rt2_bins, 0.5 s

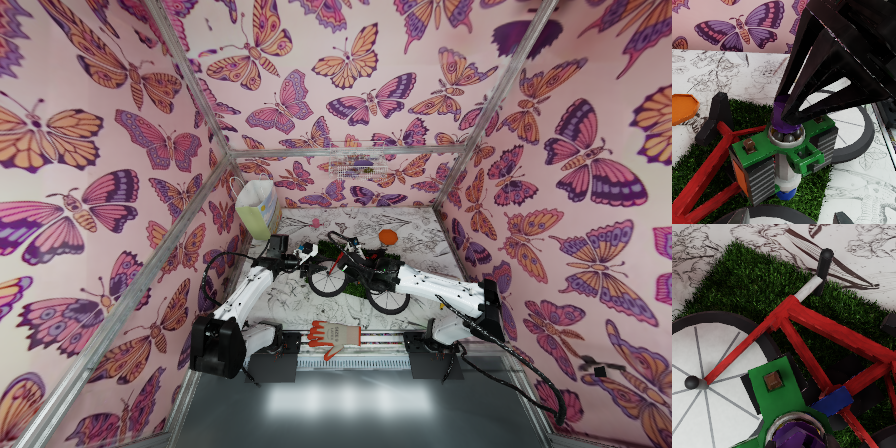R 232 -8 216, 66 18 -73, 27 -96 0, 20. L 228 106 235, 7 -97 -24, -100 -7 0, 38. Camera -116 49 883, 64 1 -77, 0 -100 -2

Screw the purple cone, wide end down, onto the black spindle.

0 126 135 129 127 128 167 255 128 128 128 128 128 128 149
